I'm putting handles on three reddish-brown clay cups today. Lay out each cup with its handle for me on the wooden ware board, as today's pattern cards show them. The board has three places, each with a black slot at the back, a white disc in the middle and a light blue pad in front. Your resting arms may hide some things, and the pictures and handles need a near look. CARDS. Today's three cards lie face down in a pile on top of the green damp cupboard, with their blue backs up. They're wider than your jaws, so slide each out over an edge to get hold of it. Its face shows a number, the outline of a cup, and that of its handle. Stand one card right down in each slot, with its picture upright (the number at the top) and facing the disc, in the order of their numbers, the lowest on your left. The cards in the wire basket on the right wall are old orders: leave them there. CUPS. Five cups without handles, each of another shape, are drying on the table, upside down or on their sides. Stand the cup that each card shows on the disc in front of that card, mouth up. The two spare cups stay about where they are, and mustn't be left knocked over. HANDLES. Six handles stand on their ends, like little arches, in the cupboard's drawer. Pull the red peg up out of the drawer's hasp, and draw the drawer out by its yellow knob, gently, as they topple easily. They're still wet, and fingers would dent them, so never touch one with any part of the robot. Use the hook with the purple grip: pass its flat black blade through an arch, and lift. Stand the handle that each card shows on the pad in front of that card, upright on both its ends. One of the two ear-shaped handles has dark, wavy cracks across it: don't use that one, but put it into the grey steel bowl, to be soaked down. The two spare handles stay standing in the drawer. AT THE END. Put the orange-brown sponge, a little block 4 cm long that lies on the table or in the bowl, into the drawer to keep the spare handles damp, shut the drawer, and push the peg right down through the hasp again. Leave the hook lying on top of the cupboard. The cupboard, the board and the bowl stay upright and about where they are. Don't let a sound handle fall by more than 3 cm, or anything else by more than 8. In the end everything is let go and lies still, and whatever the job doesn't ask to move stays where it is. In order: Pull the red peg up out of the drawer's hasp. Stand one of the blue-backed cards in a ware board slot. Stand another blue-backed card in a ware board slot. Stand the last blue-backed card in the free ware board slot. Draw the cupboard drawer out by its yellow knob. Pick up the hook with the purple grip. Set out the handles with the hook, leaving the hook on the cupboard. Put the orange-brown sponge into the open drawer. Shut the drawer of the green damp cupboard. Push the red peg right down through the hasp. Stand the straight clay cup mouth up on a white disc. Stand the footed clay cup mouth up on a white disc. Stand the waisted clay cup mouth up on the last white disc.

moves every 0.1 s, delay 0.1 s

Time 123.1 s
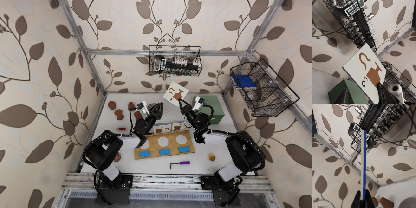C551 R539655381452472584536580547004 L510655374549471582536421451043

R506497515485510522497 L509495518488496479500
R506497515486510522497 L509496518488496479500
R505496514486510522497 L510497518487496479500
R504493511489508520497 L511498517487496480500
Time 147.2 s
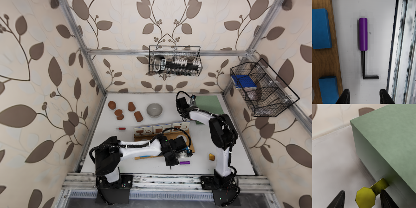C551 R570705403545558568583500444046 L530709304529596499504498400038

L512508508504497497500
L507512506504498499500
L504513505503498500500
L503511506503498500500
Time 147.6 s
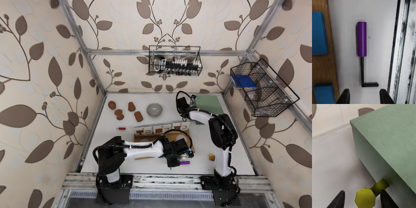C551 R570705403546558567583499444046 L532712304530596499505498400038

L505509506503499500500
L505508506503499499500
L504508505503499500500
L503508504503499500500
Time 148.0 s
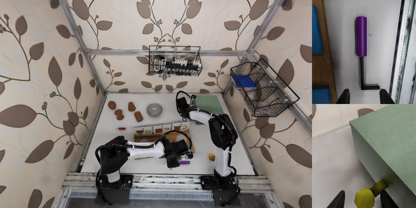C551 R571705403546558567583499444046 L531715304528596499505497400038

L504506504503499499500
L504504505503499499500
L505501506504499498500
L506500506504499498500
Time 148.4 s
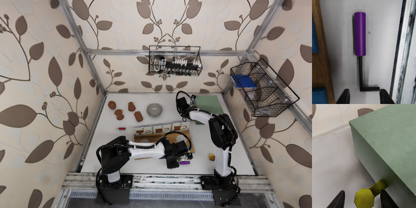C551 R571705403546558567583499444046 L531717304526596499505497400038

L505500506504499498500
L505500506503499499500
L504500505503499499500
L503500504
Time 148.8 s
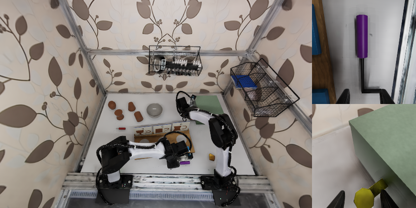C551 R571705403546558567583499444046 L531717304527596500505499400038

L503498502
L502498501
hold
hold
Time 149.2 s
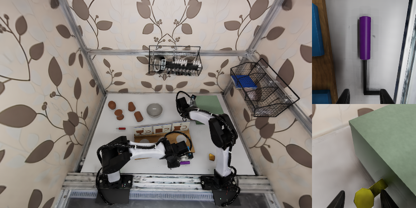C551 R571705403546558567583499444046 L532717305527596502506501400038

hold
R500500500500500500495
R500500500500500500495
R500500500500500500490
R500500500500500500490
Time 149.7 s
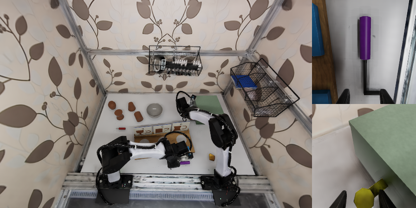C551 R571705403546558567583499444040 L532717305527596502506501400038

R500500500500500500490
R500500500500500500490
R500500500500500500490
R500500500500500500490
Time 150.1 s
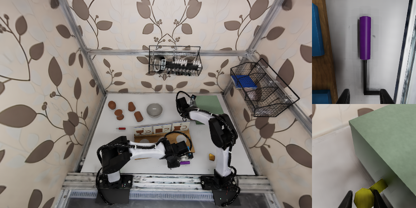C551 R571705403547558567583499444025 L532717305527596502506501400038

R499500500501499500490
R499500500501499500495
R499500500500499500495
R492501496500501499495 L502506500
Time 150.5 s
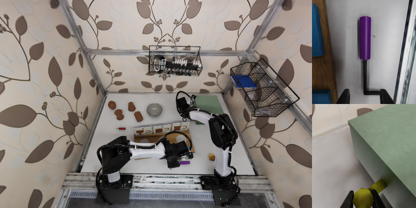C551 R571705403547558567583498444023 L532717305528596502506501400038

R485503492499502498505 L503513500
R478502492499502497500 L504519500
R472502492499502497500 L504523500
R469502492499501497500 L502524499
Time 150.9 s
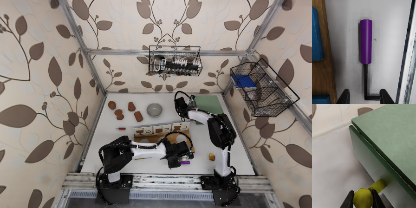C551 R568705403547558567582499443023 L534719306528596503506501400038

R470502492499501496500 L501525498
R470501492499501496500 L500524498
R469501492498501496500 L500522498
R470501492498501496500 L498517498
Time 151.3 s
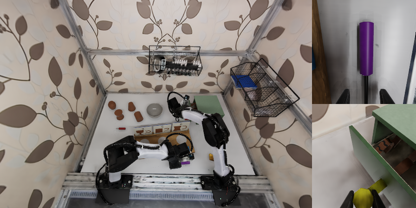C551 R558705402547557567582499443023 L535724306528596502506501400038

R471501491498501496500 L497512498
R472501491498501496500 L496510498
R471502491498500497500 L495509498
R480502491498500497500 L494510498
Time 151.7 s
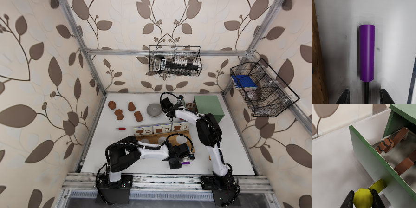C551 R547705402547557567582499443023 L536726306529596503506501400038

R482503491498500497500 L494510498
R482503491497500497500 L494509498
R479503490497499497500 L496505498
R484504490497499497500 L499501499
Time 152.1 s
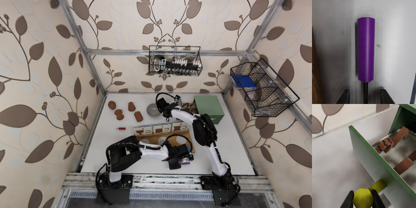C551 R542705402547557567582499442023 L535728306528596502506501400038

R487503493498499498500
R488502495498499498500
R487501496
R487501498499499498500
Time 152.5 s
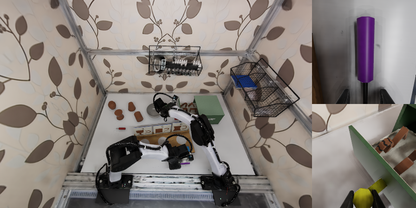C551 R538705402547558567582499442023 L535728305528596502506501400038

R489500499
R489500501500498499500
R491499501
R493499501
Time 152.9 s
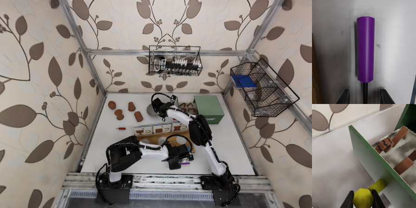C551 R536705402548558566582499442023 L535728305528596502506501400038

R493499501
R493499501
R493499501
R493499501
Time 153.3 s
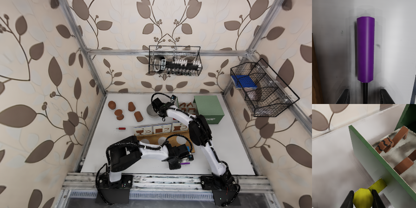C551 R536705402548558566581499442023 L535728305528596502506501400038

R494499500
R494499501
R495500501
R496499501
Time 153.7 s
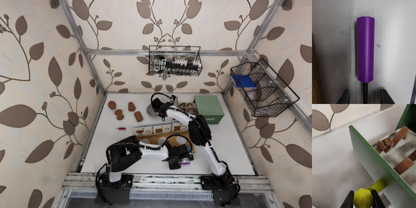C551 R535705402547558567582499442023 L535728305528596502506501400038

R498500500
hold
hold
hold
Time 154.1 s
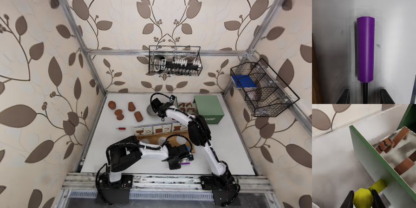C551 R534705403547557567582499443023 L535728305528596502506501400038

hold
hold
hold
hold
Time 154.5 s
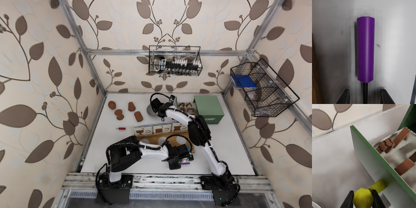C551 R534705403547557567583499444023 L535728305528596502506501400038

R502500499500500500523 L499500500499501500461
R501500499500500500523 L499500500499501500461
R503500498500502501514 L499500500499501500484
R504501496499503501500 L499501500499500500495
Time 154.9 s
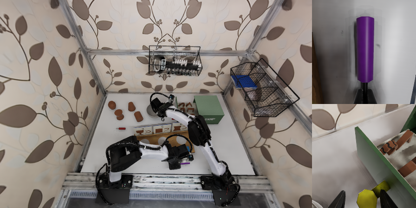C551 R533705404545557569584498446045 L535728306528596502506501400005

R504501496499503501500 L499500499499500500495
R504501496500503501500 L499500499499501500495
R502486493500503502500
R501471490501502502500
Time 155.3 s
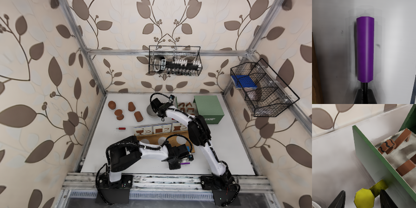C551 R534705403546557568583498445045 L535728305528596502506501400005

R500468491
R498458487499501507500 L499482499
R498448483497501512500 L498464500500500500495
R514455486494503515500 L498452503504501500495
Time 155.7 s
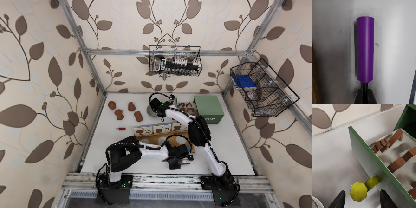C551 R534701400547559565582497443045 L534728305527596501506500400005

R529469489492505517500 L505442510509501497495
R541487492489507516500 L509441515512502496495
R549498493486508517500 L508451522518500497495
R547501492485508519500 L507461527523499498495
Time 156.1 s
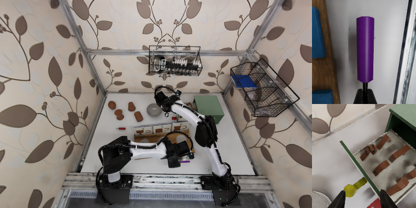C551 R541691397542568560579505439045 L533715306526596504504503400005

R530499490488505517500 L506471525521498498495
R523492487490505519500 L512468530524497495495
R524490484489506521500 L518461534528496492495
R522485481488507524500 L520456537531495491495
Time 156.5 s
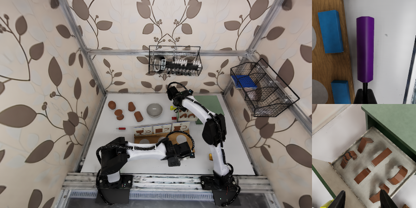C551 R555692396536580547572508431045 L532712310523595519503519402005

R522478482489508526500 L519453538532495491495
R518478479489509527500 L513465538532495496495
R511479476489508527500 L507477538532495500495
R505481472488507527500 L507475537532495500495
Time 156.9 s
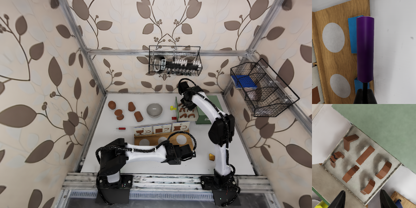C551 R564689392523591534561514422045 L533708317522588542504542409005

R502482470488507527500 L506474537533495500495
R499486466486508526500 L506473537533494500495
R499490462484509526500 L506471536533494499495
R496490461484509526500 L507469536533494498495
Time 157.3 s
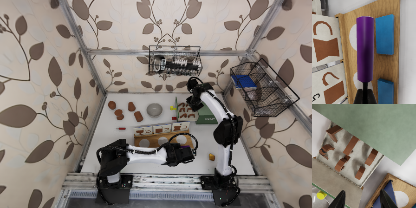C551 R567686385506597522550516415045 L533703324519575563503564423005

R493489460484509526500 L507467535533494498495
R487487459485509527500 L505465538534493498495
R482485458486509527500 L502463541534491498495
R473484456487508526500 L502462538533491497495
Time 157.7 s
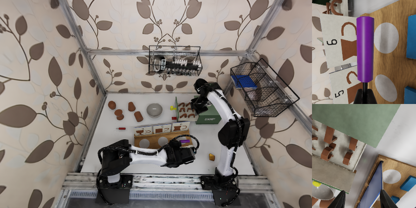C551 R567685375487599508537513408045 L534699332517557580501581442005

R466484456488507525500 L503461535531491496495
R468485464490506522500 L503464528526492495495
R468486467491506521500 L503463525525493494495
R468486471492506521500 L502464523524493494495
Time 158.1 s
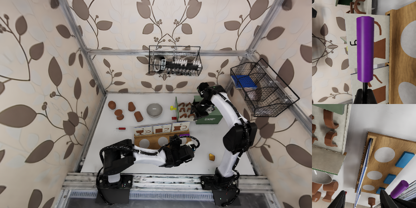C551 R562682364470595500527509404045 L534694339516537591500593462005

R469487472493505520500 L501465522523492494495
R475487482496504516500 L501468518518492493495
R480489484496503513500 L499468516517493492495
R483492485496502511500 L497469515516493492495
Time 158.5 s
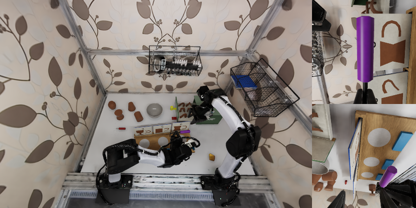C551 R556681357459591496521505402045 L535690344515522596498598478005

R485495483495502509500 L495473515516493493495
R487494484495501508500 L495475514514493493495
R488493485496501508500 L496475512513493492495
R489493489497500508500 L497479510512494491495
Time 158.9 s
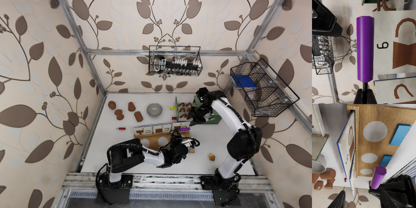C551 R554681354456590494518502402045 L534688347514511598497599489005

R491493491497500507500 L499484508511495491495
R491492493498499507500 L499490507511496492495
R492492494499499506500 L498488506509497492495
R491492494499499506500 L497485505506497491495
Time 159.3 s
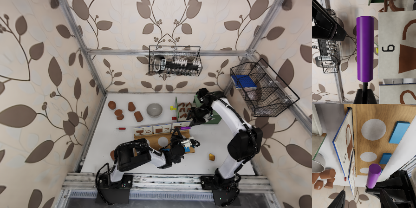C551 R554681353455589493517501402045 L535688348514503599496600498005

R491492495499499506500 L496482504505497490495
R493493495499499506500 L497484504503496490495
R495494496500500504500 L497486504503496491495
R498497497 L497488504502496491495
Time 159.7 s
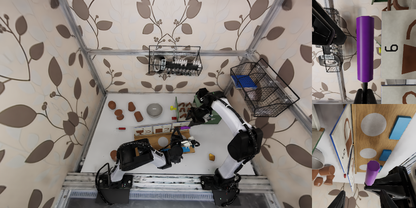C551 R552680352452587493518502402045 L535687348514500599497600501005

L498489504502497492495
L500491503501498494495
R500502501 L501494502501499495495
R501502501 L502497501
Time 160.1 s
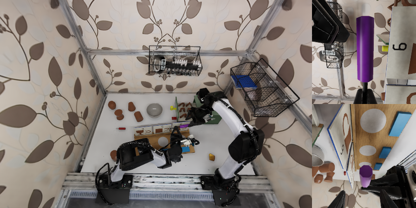C551 R551679351450586493518502402045 L534684349511497599502600502005

R501502501
R501502501
R500502501
R501502501
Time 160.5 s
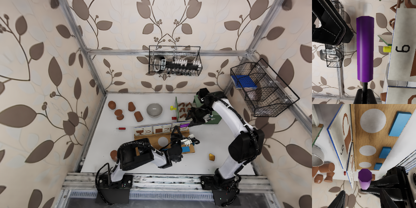C551 R551679351450586493518502402045 L534684349510497599504600503005

R501502501
hold
R501502500
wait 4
R497507502
R493512503501501499500
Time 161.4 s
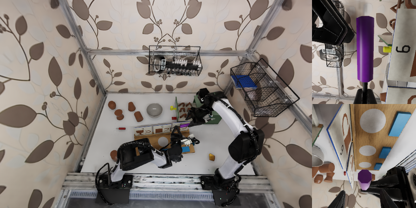C551 R551679351450586492518502402045 L534684349510497599505600503005

R493512503
R492511502
R494508502
R494508501
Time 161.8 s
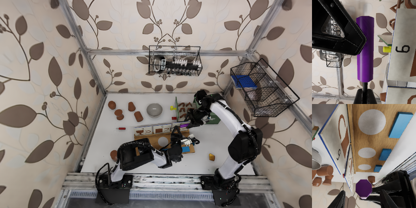C551 R550683351451587492517500402045 L534684349510497599505600503005

R494506500502500500500
R494503500
R495503499502499500500
R495502499
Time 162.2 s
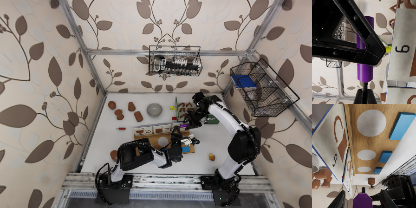C551 R548687350451587491517499402045 L534684349510497599505600503005

R497500500
R498498500
R499497501
R499497500
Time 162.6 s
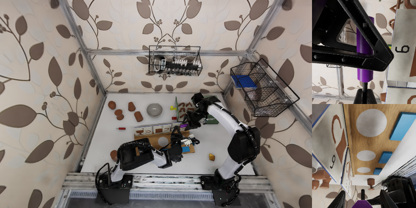C551 R547688350451587491518499402045 L534684349511497599505600503005

R499497500
R499496500
R499496500
R500496500
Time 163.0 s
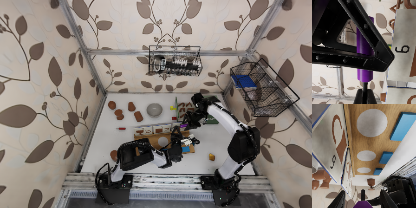C551 R547688350452587491518500402045 L534684349511497599505600503005

R500496500
R500496500
R500498500
hold
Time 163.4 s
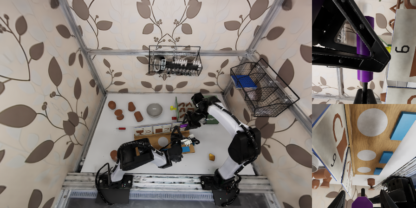C551 R547687350451587492518501402045 L534684349511497599505600503005

hold
R500500500500500500460
R500500500500500500460
R500500500500500500477
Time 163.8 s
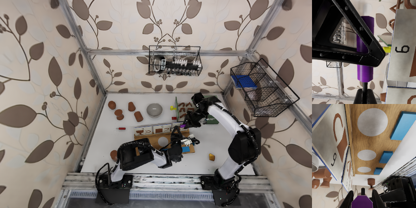C551 R547687350451587492518501402020 L534684349511497599504600503005

R500500500499500500485
R500500500499500500485
R500500500500500500485
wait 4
L500499500500500500531
L500500500500500500531
L500499500500500500522
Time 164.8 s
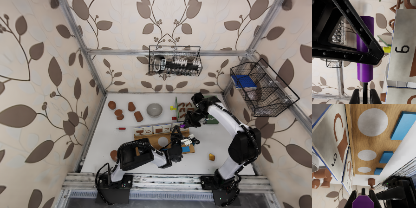C551 R547687350451587492518501402016 L534684349511497599504600503024

L500499499
L495495487500498498500
L491490475500496496500
L487492464499496495500
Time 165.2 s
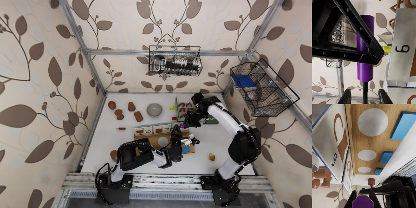C551 R547687350451587492518501402016 L534684349510497599505600503035

L485495454499498494500
L481497460498498495500
R499498502500496498490 L469499483496498489500
R499496504501492497490 L459500504493498483500
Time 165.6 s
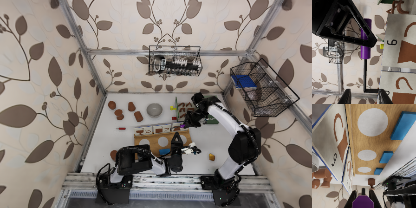C551 R547687350451587492518501402016 L533684336512498599508600501035

R499497505502492497490 L464499511494497485500
R498494507505489496490 L465501511493498484500
R497489509508487496490 L465505508492500484500
R496489510508488496490 L469508505493501488500
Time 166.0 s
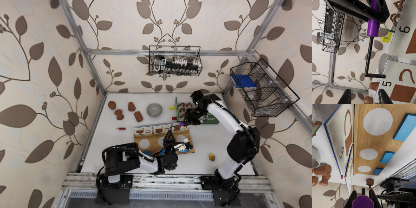C551 R546684352454588493525506403016 L523682339508502600524597496035

R495485512511486496490 L464504508492500485500
R495484514512485496490 L464506507492500484500
R496489512509487496490 L468508505493500488500
R495487515512486496490 L466507506492499486500
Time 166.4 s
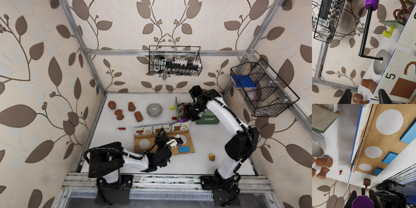C551 R544676356456590500536517408016 L512681342509507599540591490035

R495486516513484495490 L464508506491500485500
R496490514511487496490 L468509504493500489500
R496489516513486495490 L465508505492500486500
R498491516514484494490 L465511506491501485500
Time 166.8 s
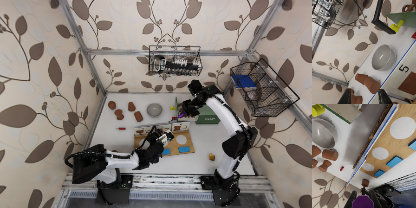C551 R542670360458590507547528417016 L502680345509512599555582485035

R497493516511487495490 L469511504492501489500
R496493520514486495490 L469509503491501487500
R496495524517486495490 L468511504490502486500
R497497521514488495490 L472513503491501490500
